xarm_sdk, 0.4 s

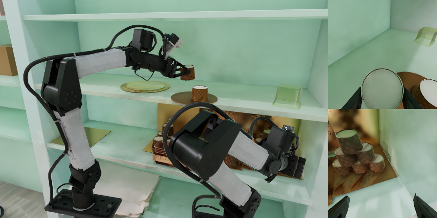R 240 -397 120, 82 -42 -39, -46 -89 1, 90. L 346 -32 398, 48 -84 -24, -88 -48 -7, 53. Camera -522 -154 553, 92 21 -34, 23 -97 0
right.set_servo_cartesian([239.6, -397.2, 119.9, 178.9, -66.8, -26.3])
right.set_gripper_position(837)
left.set_servo_cartesian([345.6, -32.0, 398.2, -165.1, -75.3, -76.0])
left.set_gripper_position(488)

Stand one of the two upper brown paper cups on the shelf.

right.set_servo_cartesian([239.6, -397.2, 120.0, 178.9, -66.9, -26.3])
right.set_gripper_position(841)
left.set_servo_cartesian([417.2, -41.4, 407.4, -182.2, -75.2, -28.8])
left.set_gripper_position(477)
